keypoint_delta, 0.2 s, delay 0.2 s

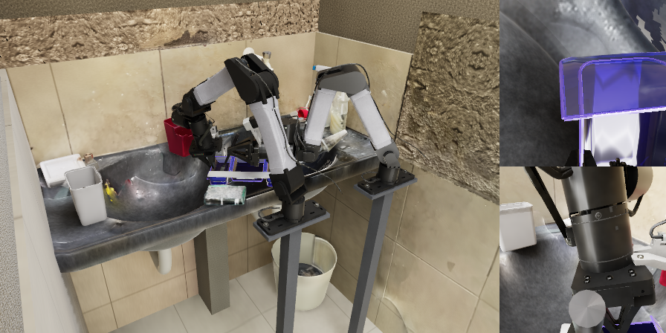R -59 546 1082, -100 2 6, 6 0 100, 8. L -128 623 1128, 18 96 19, 98 -16 -14, 2. Camera 663, 0 49 87, 100 0 0

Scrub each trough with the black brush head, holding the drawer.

R500506502500508508499508492 L500500500496501500505499499
